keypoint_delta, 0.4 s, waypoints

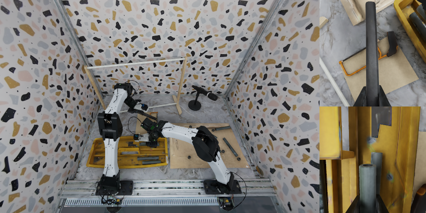R -64 840 374, -34 94 2, -4 -3 100, 19. L -111 738 551, 55 83 -9, -43 19 -88, 14. Camera 894, 1 77 64, 100 -1 0

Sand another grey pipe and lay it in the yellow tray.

R506521493512503476511507502 L500500500506497513494502487
